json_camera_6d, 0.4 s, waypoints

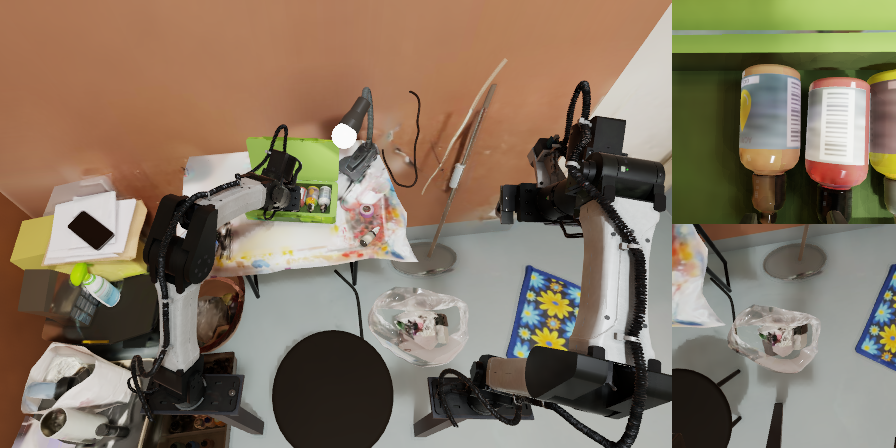R 359 -24 673, 3 12 99, 100 4 -4, 94. L -142 -68 1020, 5 3 100, 100 5 -5, 31. Camera 855, -2 -57 -82
{"right": {"position": [0.359, -0.024, 0.673], "rotation": [0.042, -0.992, 0.115, 0.999, 0.038, -0.037], "gripper": 0.094}, "left": {"position": [-0.142, -0.068, 1.020], "rotation": [0.049, -0.999, 0.023, 0.998, 0.048, -0.051], "gripper": 0.031}}

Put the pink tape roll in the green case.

{"right": {"position": [0.359, -0.024, 0.673], "rotation": [0.042, -0.992, 0.115, 0.999, 0.038, -0.036], "gripper": 0.094}, "left": {"position": [-0.054, -0.060, 0.964], "rotation": [0.025, -0.998, -0.050, 0.999, 0.026, -0.023], "gripper": 0.046}}
